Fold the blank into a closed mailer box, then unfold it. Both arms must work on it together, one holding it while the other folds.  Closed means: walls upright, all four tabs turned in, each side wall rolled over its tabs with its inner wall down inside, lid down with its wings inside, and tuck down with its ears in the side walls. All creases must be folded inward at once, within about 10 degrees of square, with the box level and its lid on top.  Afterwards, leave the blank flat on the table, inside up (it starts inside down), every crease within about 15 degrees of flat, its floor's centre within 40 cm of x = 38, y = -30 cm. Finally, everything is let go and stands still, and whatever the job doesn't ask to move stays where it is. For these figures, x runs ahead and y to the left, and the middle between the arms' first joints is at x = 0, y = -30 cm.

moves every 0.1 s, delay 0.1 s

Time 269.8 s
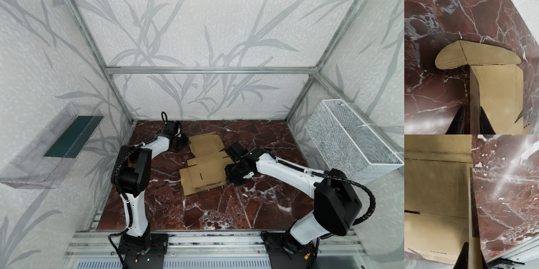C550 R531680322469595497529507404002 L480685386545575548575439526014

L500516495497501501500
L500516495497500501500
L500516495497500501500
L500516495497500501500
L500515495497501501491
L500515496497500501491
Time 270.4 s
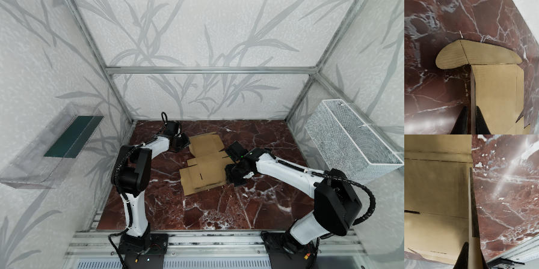C550 R531680322469595497529507404002 L480685386545576548575439526005

L500514496
L500513496
L499513496
R500508501498500499498 L499517496498501501499
R500516501497500499498 L499520496499501501499
R500524501495500498498 L499523497500501500499
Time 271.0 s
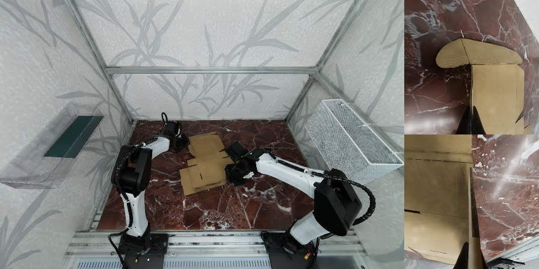C550 R531680322468595497529507404002 L480685386545576548575439526002

R500531501494500498498 L499524497
R501526500495500498498 L500519497
R501524500496500499498 L500515498501501500499
R501523500496500499498 L500512498
R501524500496500499498 L500513498
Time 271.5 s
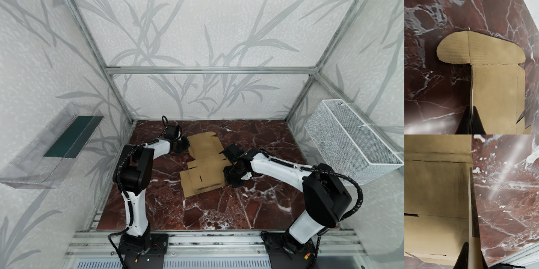C550 R530686322471595493529501404002 L480691385544575549575439526002

R501522500496500500498 L501512498
R502520500496500500498 L501514498500501499499
R502519499496500500498 L501515497500501498499
R502518498496499500498 L501516497
R502518499496499500498 L501517497500501498499
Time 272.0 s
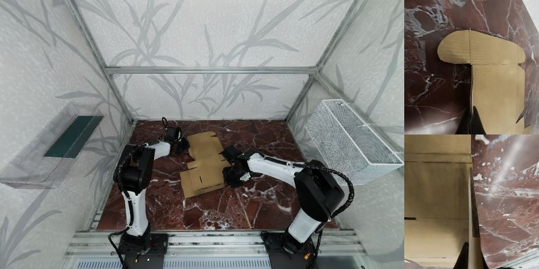C550 R530691322472595490529498404002 L479693386544574551575439524002

R502518499496499500498 L501517497
R501517498496499500498 L501516497
R501514498497499500498 L500515496
R501511497 L500515494
R502510497 L500515494
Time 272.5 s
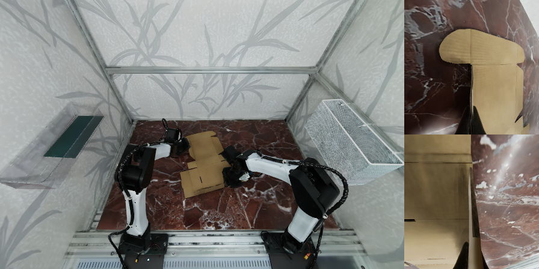C550 R530693323472595488528497404002 L480694387545572553575437521002

R502510497 L500515494497501499499
R502510497 L500515494497501499499
R502510497 L500515494497501499499
R502510497 L500515494497501500499
R501509497 L499515494497501500499
R501507497 L499515494497501500499
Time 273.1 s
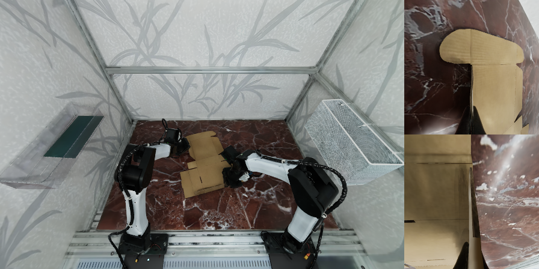C550 R530694323472595488528496404002 L480694387545571554574437521002

R502506497 L499515494497501500499
R502505497 L499515494497500500499
R502505497 L499515494497501500499
R502505497 L499514494497501500499
R502505497 L500514494496501501499
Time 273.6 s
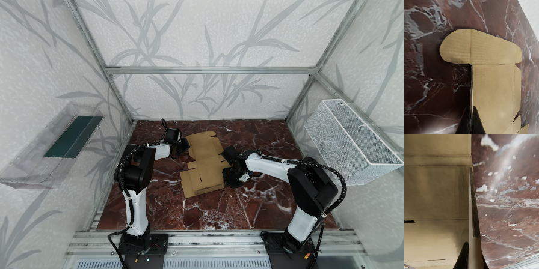C550 R530694323471595487528495404002 L480694387546571554574436521002

R502505497 L499514494496500501499
R502505497 L499514494496500501499
R501504498499500499514 L500507497498500500499
R501503498499500499510 L500500501500500500499
R501501499500500499519 L500501500
R501497498499501500511
R501484498499501499507
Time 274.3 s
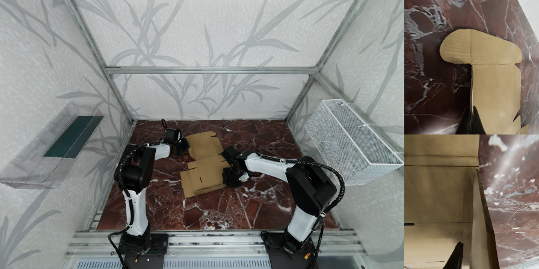C550 R530695324471595487529496405020 L480694387546570554574436521002

R502471498
R502458498
R501449499
R500458500505496500500
R498472500510490500500
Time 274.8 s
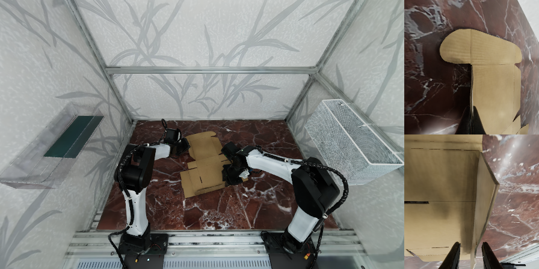C550 R529687325470595488530497405023 L480694387546570554574436521002

R497485501513485500496 L505501503500503500499
R496490504516483500500 L510500505500506500499
R495491509519482500494 L515500508500509500499
R495490511520482501500 L517499508500511501499
R493489514521481501500 L518499507500511501499
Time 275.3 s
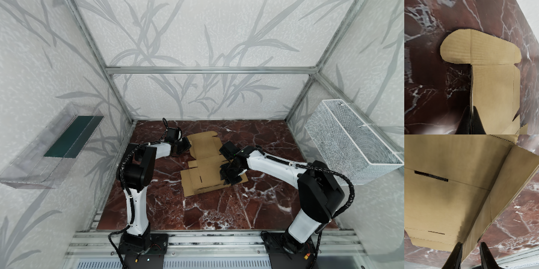C550 R526685325470595494549510413017 L482694388549570552574435517002

R492488515522481502500 L518499505499512501499
R492488515522481502495 L518499505499512501499
R491488515523481502495 L519498505499512501499
R490487517523481503495 L519498504499512501499
R490486517523481503500 L519498503499512501499
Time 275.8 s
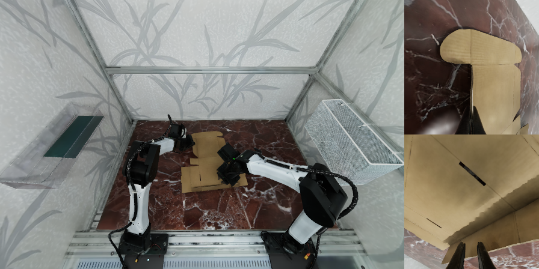C550 R523686327468595506569527433012 L488694392555570546576435508002

R489486518523481503500 L514498501499510500499
R489485518524481504500 L509499498499507500499
R488484518524481504500 L505499497498504500499
R487483518524481504500 L504498497498503500499
R485482519524481505500 L504499497
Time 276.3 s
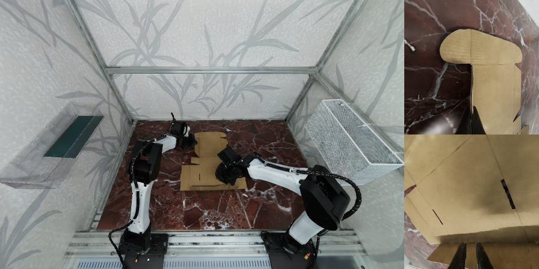C550 R520687331462591516582541460010 L491694393558570542577436502002

R485482519524481505500 L504498498
R485481518524481505490 L504498498
R485480518525481506490 L504498498
R487492516520486505500 L504498498
R490503512514492505500 L503498499
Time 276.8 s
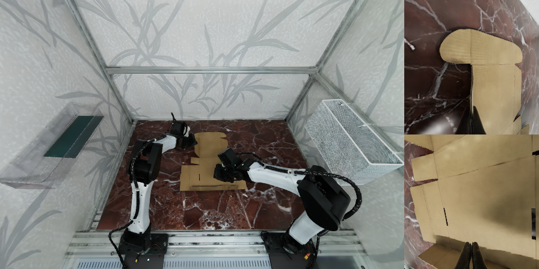C550 R516688334455586525587548491000 L491694393558570541577436502002

R491513511510497505500 L503498499
R493522509506499504500 L503498499
R494519508504501503500 L504498499
R493508509505501504500 L504498499
R492499511505502505500 L503498499
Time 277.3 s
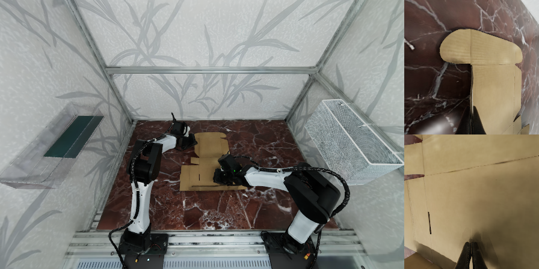C550 R516697335453584527587549500000 L491694393558571541577436502002

R495502508504502503500 L503498499
R500507503501502501500 L503498499
R505512498499502498500 L503498499
R509515495497502496500 L503498499
R511518493495503494500 L503498499
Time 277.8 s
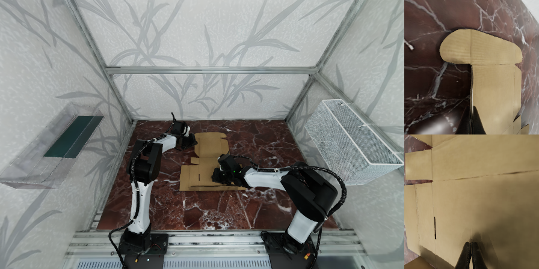C550 R514697337449581530585553502000 L491694393558571540577436501002

R513520491495503493500 L503498499
R513520491494503493500 L503499498
R515523490494503492500 L502499498
R517525489493503491500 L502499498
R518527487492503490500 L502499498
R520529486492503490500 L502499498
R520530486492503490500 L502499498
R520529486492503490500 L502499498
R520529486492503490500 L502499498
R520529486492503489500 L502499498
R520529486492503489500 L502499498
R520529486492503490500 L502499498
R519529486492503490500 L502499498
R520529487492504490500 L502499498
R520529486492504490500 L502499498
R520529486492503490500 L502492500501501497498
R520529486491503489500 L502486501502501496499
R520529486491503489500 L502476497506501494498
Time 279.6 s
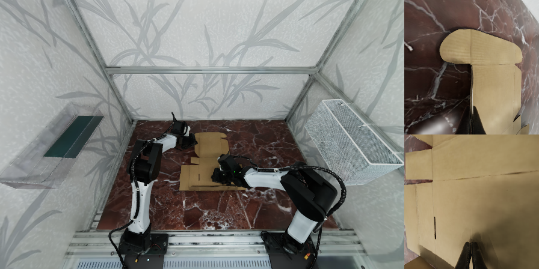C550 R514697337449580530585553502000 L491694393558571540577436501002

R520529486492504490500 L503467492509501492498
R520529487492503490500 L503460487516502492499
R520529487492504490500 L503456483520502493499
R520529487492504489500 L504456480521503493498
R520529487492504489500 L505460479521503494498
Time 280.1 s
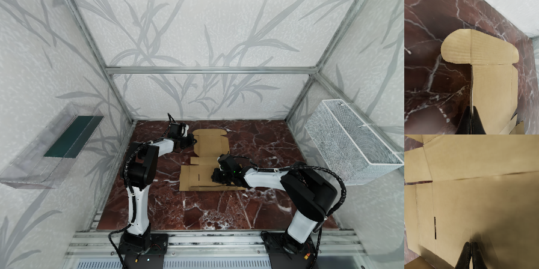C550 R514697337448580530585553503000 L491686391561560551574433491002

R521529487492504489500 L505466476523504495499
R521529487492504489500 L506469473526504496498
R520529487492504489500 L506470470527504496499
R521529487492504489500 L505473469528504497499
R521529487492504489500 L506479471526504498499
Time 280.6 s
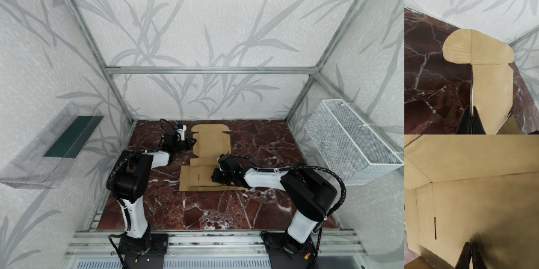C550 R513697337448580530585553503000 L490673383565538566569435468002

R521529487492504489500 L506483472524504499499
R521529487492504489500 L506487474522503500498
R521529487492504489500 L506490476519503501499
R521529487492504489500 L506492479517502501499
R520529487492504489500 L506496484511502501499
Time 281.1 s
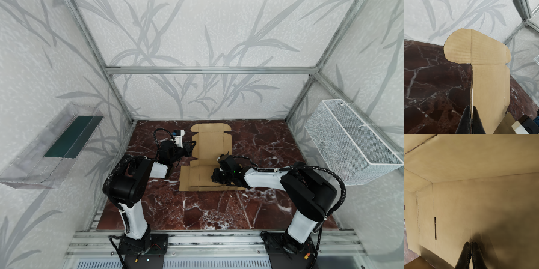C550 R513697337448580530585553503000 L490667375568517571566445450002

R521529487492504489500 L506497485510502501499
R521529487492504489500 L506498486509502501499
R521529487492504489500 L506498485510502501499
R521529487492504489500 L505498485510502501499
R521529487492504489500 L505498485511502501499
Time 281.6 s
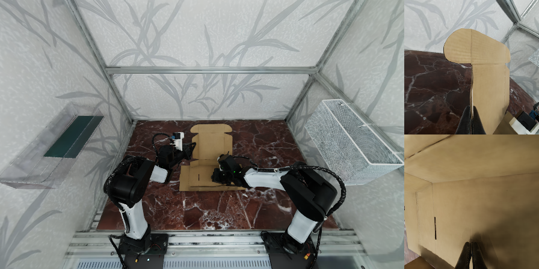C550 R513697337448580530585553503000 L490665372568509573566450444002

R521529487492504489500 L505499487509502501499
R521529487492504489500 L505500490506502501499
R521529487492504489500 L505501492504502501499
R521529487492504489500 L505501493503502501499
R521529487492504489500 L505501493503502501499
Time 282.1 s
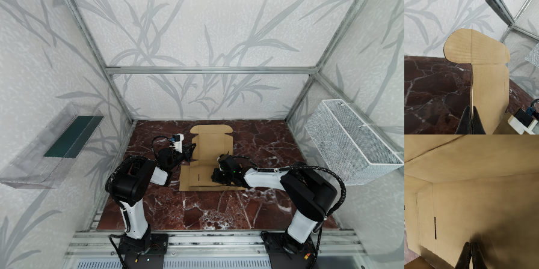C550 R513697337448580530584553503000 L490664370569504573566454441002

R521529487492504489500 L505502493503502501499
R521529487492504489500 L505502493503502501499
R521529487492504489500 L505502493502502501499
R521529487492504489500 L505502493
R521529487492504489500 L505502493
R521529487492504489500 L505502493
R521529487492504489500 L505502493
R521529487492504489500 L505502493
R521528487492504489500 L505502493
R521529487492504489500 L505502494
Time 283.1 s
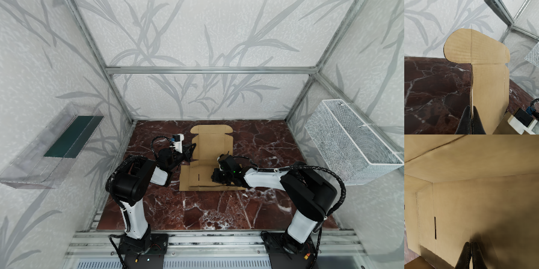C550 R513697337448580530584553503000 L490664370569504573566455440002

R521529487492504489500 L504502495
R521529487492504489500 L504503496
R521529487492504489500 L503504496
R521529486492504489500 L503504497
R521529486492504489500 L503504497
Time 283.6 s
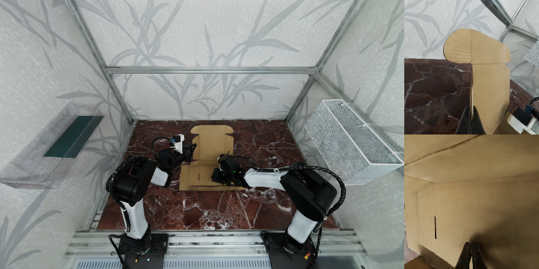C550 R513697337448580530584553503000 L491663369569503572566456439002

R521529486492504489500 L503504497
R521529486492504489500 L503504497
R521529486492504489500 L502504497
R521529486492504489500 L502504498
R521529486492504489500 L502504498
R521529486492504489500 L502504498
R521529486492504489500 L502503496
R521529486492504489500 L502503494
R521529486492504489500 L502503492
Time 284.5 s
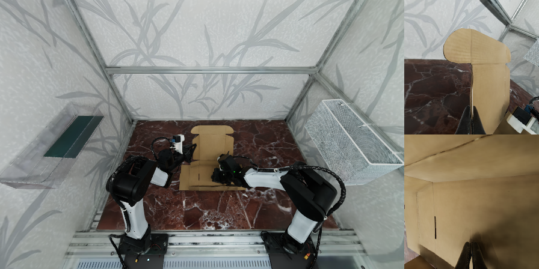C550 R513697337448580530585553503000 L491663368569502572566457438002

R521529486492504489500 L502503491
R521529486492504489500 L502503493
R521529486492504489500 L502503495
R521529486492504489500 L502502497497501500514
R521529486492504489500 L501501497497501500514
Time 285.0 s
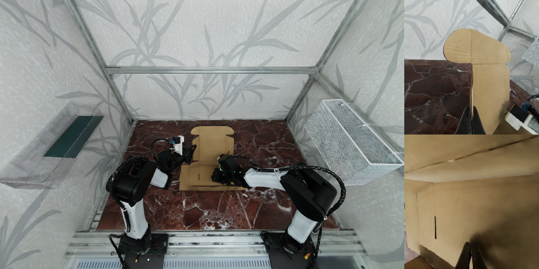C550 R513697337448580530585553503000 L491663367569501572566457438002

R521529486492504489500 L500500499497500500525
R521529486492504489500 L488492509500494499515
R521529486492504489500 L478489504501493499508
R521529486492504489500 L467486498503491499500
R521529486492504489500 L460483493504490498500
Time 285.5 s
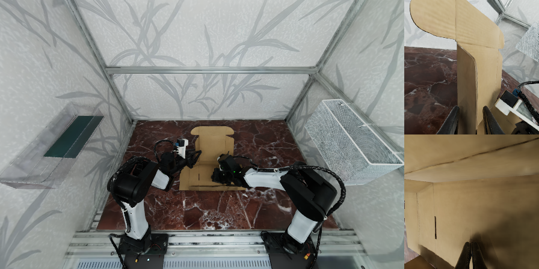C550 R513697337448580530585553503000 L495668361576508564560454435029

R521529486492504489500 L456478493506490498500
R521529486492504489500 L460479504509496503500
R521529486492504489500 L465481512512502509500
R521529486492504489500 L470487518513507514492
R521529486492504489500 L474493519512511517492
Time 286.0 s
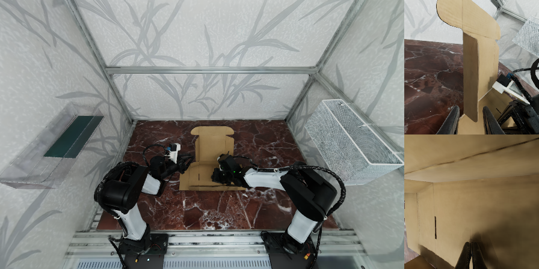C550 R513697337448580530585553503000 L486669355579511561559456432027

R521529486492504489500 L476497518511513518491
R521529486492504489500 L475500515510513519495
R521529486492504489500 L475503513509513520493
R521529486492504489500 L474505512508513521495
R521529486492504489500 L473506512508514522494
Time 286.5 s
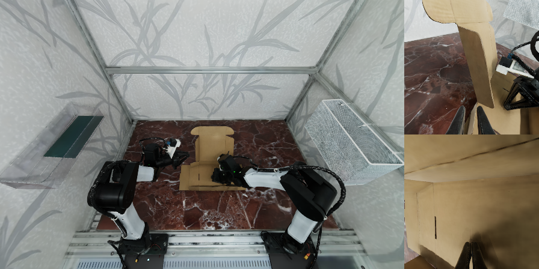C550 R513697337448580530585553503000 L481671358588523542547474415014

R521529486492504489500 L472510510507514522500
R521529486492504489500 L471516506505514523495
R521529486492504489500 L471524502502514524500
R521529486492504489500 L470525499501515524493
R521529486492504489500 L469523499502515525500
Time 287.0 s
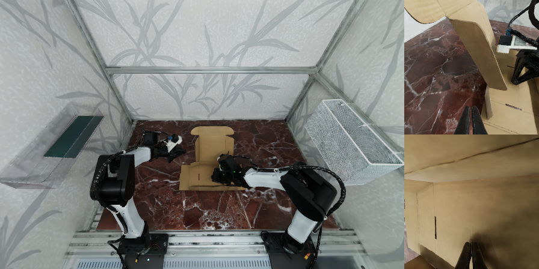C550 R513697337448580530585553503000 L477672363589538523528493404002

R521529486492504489500 L476529498501509520500
R521529486492504489500 L483533497499504516500
R521529486492504489500 L488534498498499512500
R521529486492504489500 L487526502499497510500
R521529486492504489500 L489522505500496508500
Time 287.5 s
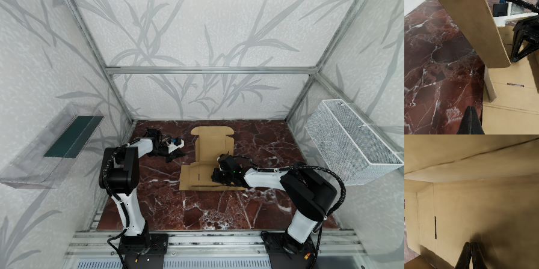C550 R513697337448580530585553503000 L476680361586549512515497401000

R521529486492504489500 L488519510501495508500
R521529486492504489500 L488519511501495507500
R521529486492504489500 L487518511500495507500
R521529486492504489500 L487517510499494507500
R521529486492504489500 L486516510499494507500
